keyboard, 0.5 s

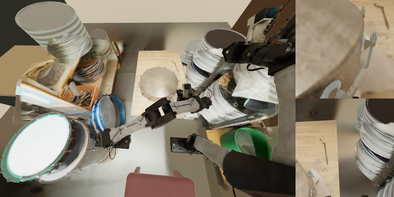R 340 249 346, 5 51 86, 100 1 -6, 30. L 214 556 339, -29 30 91, 96 2 30, 17. Camera 600, -3 89 45, 100 3 0

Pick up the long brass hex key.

L> d12 r38 s38 e7 z9
